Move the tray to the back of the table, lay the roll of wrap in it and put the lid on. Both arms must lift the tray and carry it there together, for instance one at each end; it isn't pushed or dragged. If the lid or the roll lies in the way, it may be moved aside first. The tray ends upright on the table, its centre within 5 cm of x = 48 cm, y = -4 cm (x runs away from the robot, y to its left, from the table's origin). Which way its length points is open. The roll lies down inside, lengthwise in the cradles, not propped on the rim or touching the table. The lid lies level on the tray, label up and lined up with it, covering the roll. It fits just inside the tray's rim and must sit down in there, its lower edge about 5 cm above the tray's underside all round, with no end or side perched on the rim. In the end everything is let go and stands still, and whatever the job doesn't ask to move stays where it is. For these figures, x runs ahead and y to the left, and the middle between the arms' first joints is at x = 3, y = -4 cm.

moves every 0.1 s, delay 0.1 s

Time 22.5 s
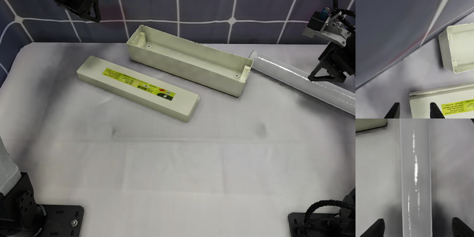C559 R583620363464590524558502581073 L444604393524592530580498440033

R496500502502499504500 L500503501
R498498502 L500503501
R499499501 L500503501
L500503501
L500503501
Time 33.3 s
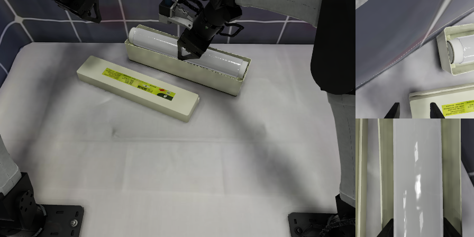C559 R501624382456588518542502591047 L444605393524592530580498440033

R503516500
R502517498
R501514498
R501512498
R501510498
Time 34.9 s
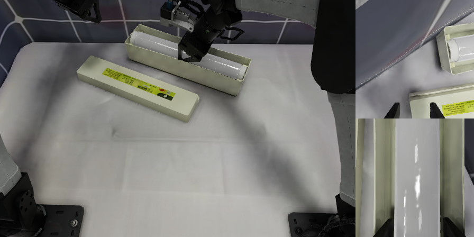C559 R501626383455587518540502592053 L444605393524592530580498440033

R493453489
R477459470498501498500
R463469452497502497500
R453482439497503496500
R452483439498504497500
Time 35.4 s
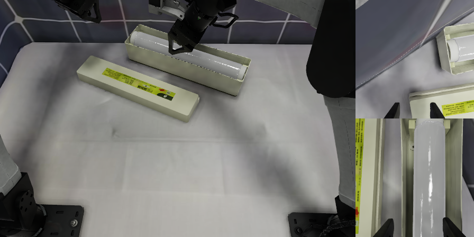C559 R492616377455588516538503592053 L444605393524592530580498440033

R463489451500507498540
R472494465502509498540
R484504481503509499522
R490509493505509501500
R496509501506508502500
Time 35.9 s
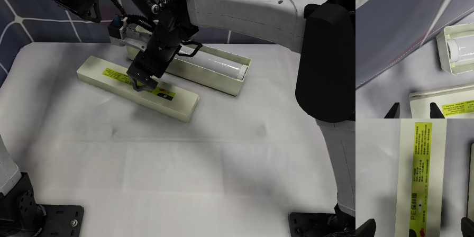C559 R476620357459590511537506593093 L444605393524592530580498440033

R497505505506506502500
R495493507507505503500
R494486507507504504500
R496487504506503502500
R498488502505503501500
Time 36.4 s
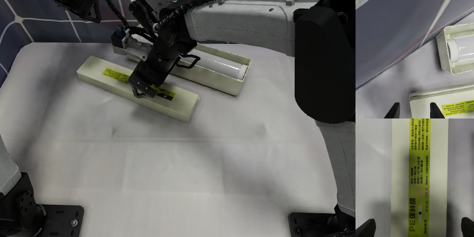C559 R476626358459590513541505591093 L444605393524592530580498440033

R499487501504503501500
R499487501504503501500
R499488501504503501500
R499488501503502502500
R499489501503501502500
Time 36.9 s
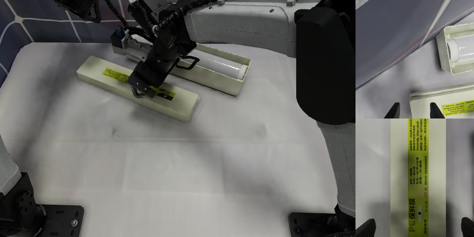C559 R476625358459590516542503591093 L444605393524592530580498440033

R500494501
R500499501
R500502500
R500503500
R500503500
R500503499
R500503499
R500503500
R500503500
R500503500
R500503499
R500503499
R500502500
R500502500
R500502499
R500502500
R499514500
R497526501
R498533501
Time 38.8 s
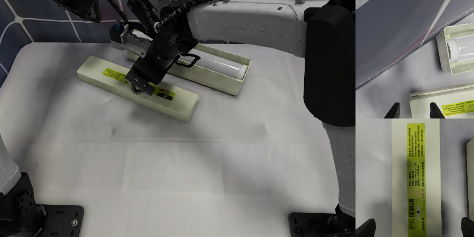C559 R476622358457588519543501590093 L444605393524592530580498440033

R498537500
R498528500
R497517501
R497509501
R497508501
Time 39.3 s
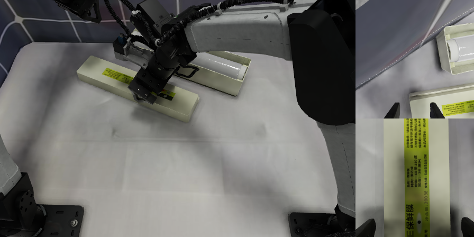C559 R476630358458589519543501590093 L444605393524592530580498440033

R499509500
R499509499
R500509499
R501508498
R501506498
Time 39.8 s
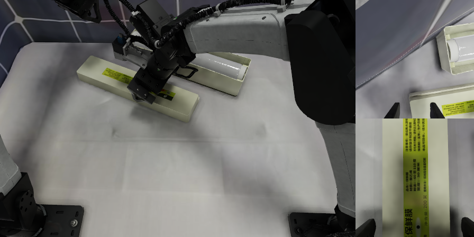C559 R475631359457588519543501590093 L444605393524592530580498440033

R500502499
hold
hold
hold
R500499501500500500460
R500499501500500500460
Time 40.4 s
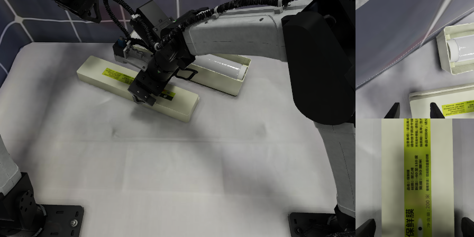C559 R475632358458589518543502590084 L444605393524592530580498440033

R500499500500500500460
R500499501500500500460
R500499501500500500460
R500499500500500500460
R502489500
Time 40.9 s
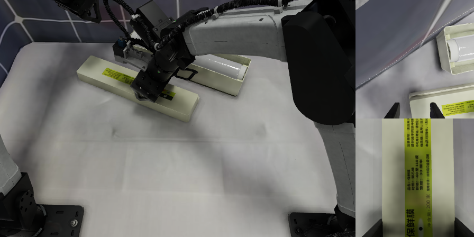C559 R475632358458589518543502590070 L444605393524592530580498440033

R504480499
R514466494
R524453490
R540438483
R551427479
R558428496501500501490
R560437512500499500490
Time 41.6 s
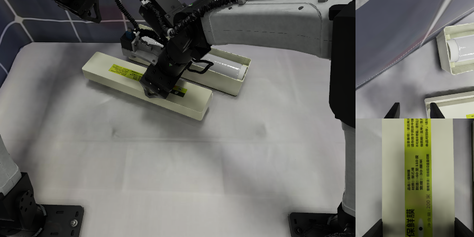C559 R485620354460590518543501590070 L444605393524592530580498440033

R553460529498498498490
R543473536497496497490
R531480536498495498490
R524491531496494498490
R522498521494494498490
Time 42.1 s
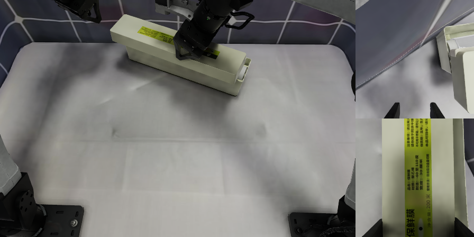C559 R503607370463590522546498589070 L444605393524592530580498440033

R519497518494494499490
R515497511496495500490
R510498506496496501490
R506498498496496501490
R502495496497496502490
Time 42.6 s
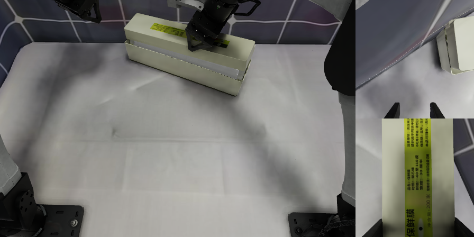C559 R509610379466593517544499590070 L444605393524592530580498440033

R501491495498497503490
R501490495498498503490
R502490495498498503490
R502490495498498503490
R501490497499499503490
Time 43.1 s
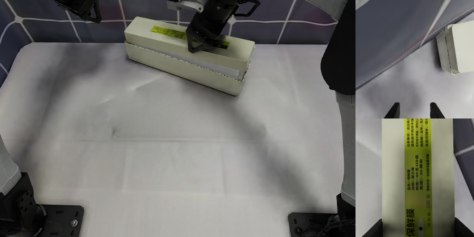C559 R509611378466593515542501591070 L444605393524592530580498440033

R501490499
R500491499
R500493499
R500493500
R500493500
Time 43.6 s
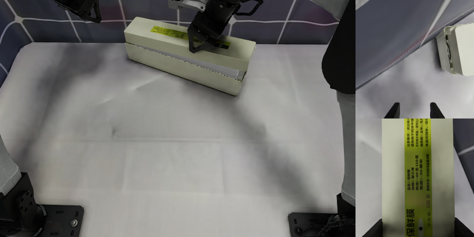C559 R509611378464592513542503591070 L444605393524592530580498440033

R500494500
R500494500
R500494500
R500494500
R500496500
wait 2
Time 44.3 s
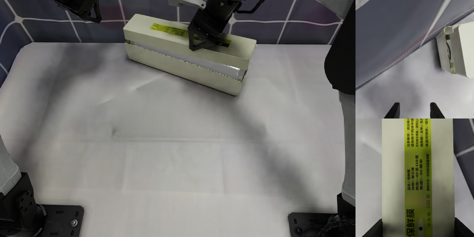C559 R509609378464592514542502591070 L444605393524592530580498440033

R500502500
R500502500
R500502500
R500502500
R500502500
R500502500
R501505501
R502508501
R502511501
R501512502
R500510503
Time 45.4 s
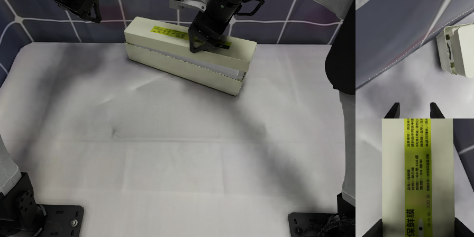C559 R510611377464593513542503591070 L444605393524592530580498440033

R499508505503500502490
R500508504
R500507504
R500504503
R499502503
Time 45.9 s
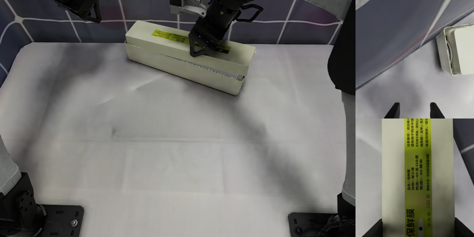C559 R510614377464592514542503591070 L444605393524592530580498440033

R500502502
R500501502
R500501502
R500501502
hold
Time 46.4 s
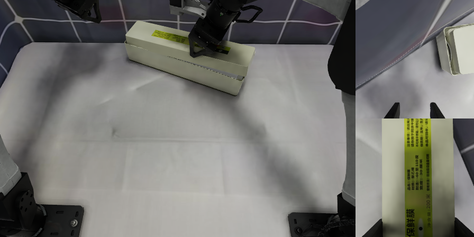C559 R510614377464592514542502591070 L444605393524592530580498440033

hold
hold
R499498501
R499498501
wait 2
R498500501
R497501502
R495503503501500502490
R494504504
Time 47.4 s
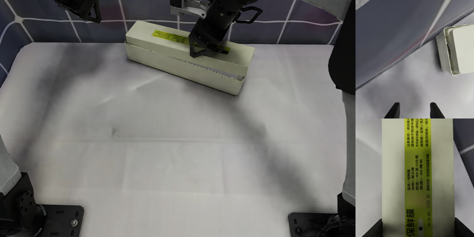C559 R510614378463592515542502591070 L444605393524592530580498440033

R494506503501500502490
R495509502500500502490
R496511500500500503490
R496511501500500503490
R496509501501500503490
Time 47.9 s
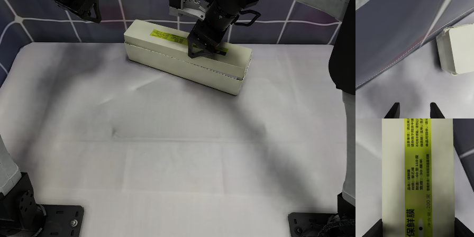C559 R509616379461591516541502591070 L444605393524592530580498440033

R495506502502500504490
R496503502501500503490
R496501502
R496499502
R496500502
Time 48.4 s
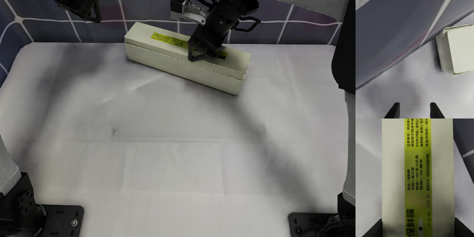C559 R509619379459590517541502591070 L444605393524592530580498440033

R496499501
R496500501
R496500501
R496500502
R496500501
R496500501
R497500501
R497500501
R498501501
hold
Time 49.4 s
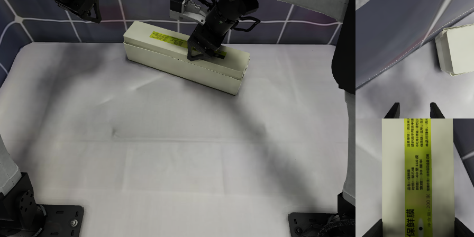C559 R508618379458589517541502591070 L444605393524592530580498440033

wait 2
R502504500501500501490
R504507498
R504508498
R505506497
R505501497
R505502497
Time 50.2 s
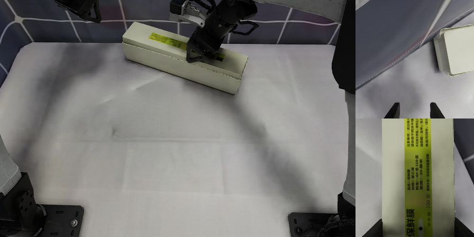C559 R507620379456588518541502591070 L444605393524592530580498440033

R505502497
R505502497
R505502497500500499519
R505502497500500499519
R505502497500500499517
R507502496
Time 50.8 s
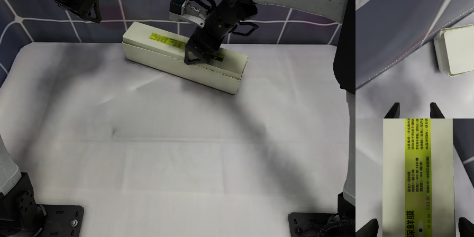C559 R507620379455587519540501591087 L444605393524592530580498440033

R507501496
R506501497
R505491497
R505481496
R515468489
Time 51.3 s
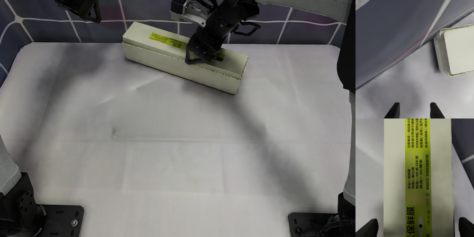C559 R508619379455587519541501591087 L444605393524592530580498440033

R525456484
R541460473
R552474464
R554495458495498498500
R548506460494497498500
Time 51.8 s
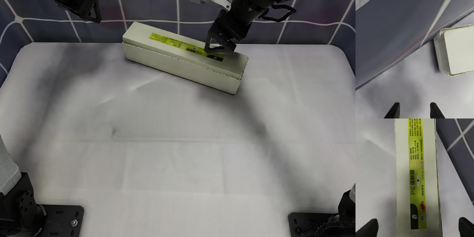C559 R521604372455586523543498590087 L444605393524592530580498440033

R537508466495496498500
R530506469496496499500
R522502475497496499500
R518502479496497500500
R510504484496497499500
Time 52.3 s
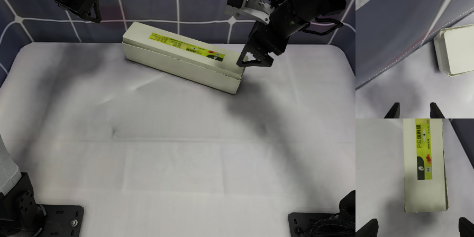C559 R536603362456587523543498590087 L444605393524592530580498440033

R504507487495497499500
R500507489495497499500
R499507490495498500500
R499507490494498500500
R499507491495498500500
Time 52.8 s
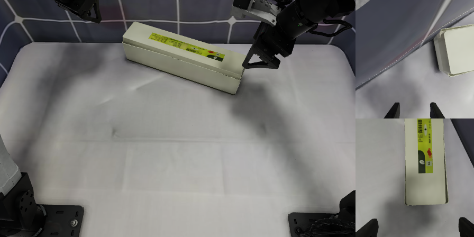C559 R538603360456587522542498591087 L444605393524592530580498440033

R499505493495499500500
R499505495497499500500
R500504497
R500504499
R500503500
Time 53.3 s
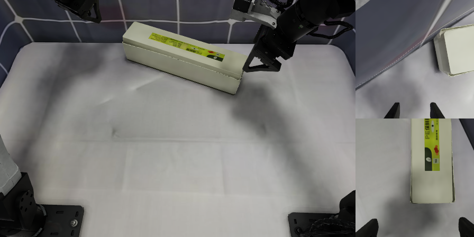C559 R538604358455587519540501591087 L444605393524592530580498440033

R500503500
R500503500
R500503501
R500503501
R500502501
R500502501
R500502501
R500502501
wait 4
L496498490500500500540
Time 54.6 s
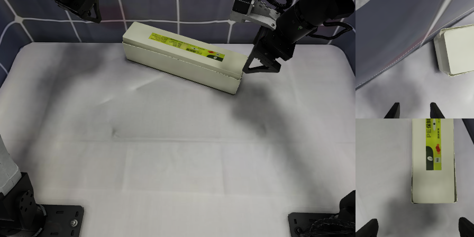C559 R538604358455588518540502592087 L444605393524592530580498440033

L493497481500500500540
L489494469500500500536
L485484464503500500515
L484476468506500500508
L485476472507501499500
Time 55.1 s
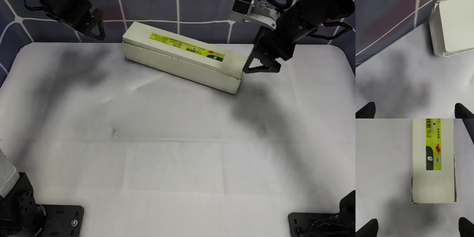C559 R538604358455588518540502592087 L441607383523594525581495441087

L489482478506501499500
L491489481504502499500
L496492488503502499500
L498492494503502499500
L500492498503502499500
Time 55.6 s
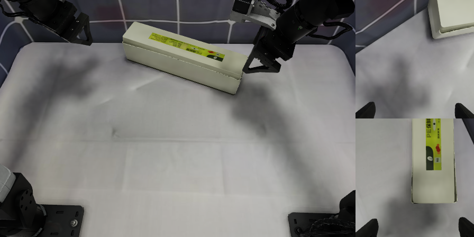C559 R538604358455588518540502592087 L437604376523594527581497442087

L500492498503502498500
L500492498503501498500
L500492498503501498500
L501493498503501499500
L501494499
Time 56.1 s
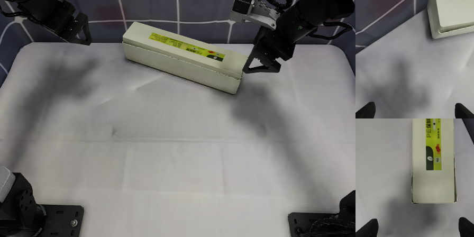C559 R538604358455588518540502592087 L437603375523593528581498441087

L501497500
hold
hold
hold
hold
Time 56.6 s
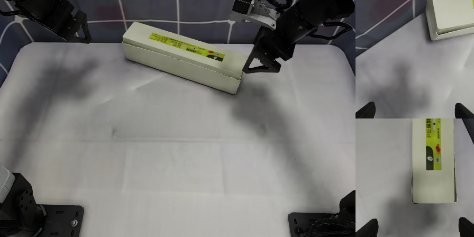C559 R538604358455588518540502592087 L437601375524592530580498440087

hold
hold
hold
hold
hold
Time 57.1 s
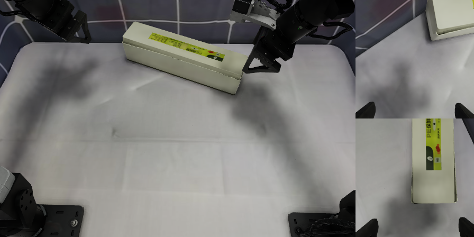C559 R538604358455588518540502592087 L437601375524592530580498440087

hold
hold
hold
hold
hold
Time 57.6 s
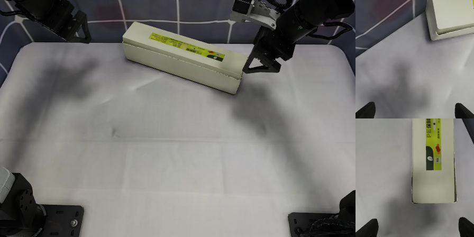C559 R538604358455588518540502592087 L437601375524592530580498440087

done
